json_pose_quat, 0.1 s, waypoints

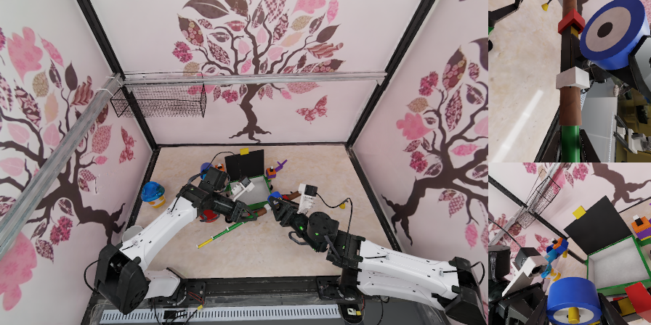R 219 -55 275, 82 55 -14, 31 -64 -70, 48. L 185 30 230, -15 -85 -51, -60 -33 73, 15. Camera -125 60 888, 64 -1 -77, -3 -100 -1
{"right": {"position": [0.219, -0.055, 0.275], "rotation": [0.416, -0.751, 0.074, -0.507], "gripper": 0.048}, "left": {"position": [0.185, 0.030, 0.230], "rotation": [0.487, 0.811, -0.310, 0.094], "gripper": 0.015}}

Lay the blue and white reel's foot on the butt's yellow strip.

{"right": {"position": [0.219, -0.054, 0.271], "rotation": [0.411, -0.753, 0.076, -0.508], "gripper": 0.004}, "left": {"position": [0.185, 0.031, 0.229], "rotation": [0.482, 0.814, -0.311, 0.092], "gripper": 0.000}}
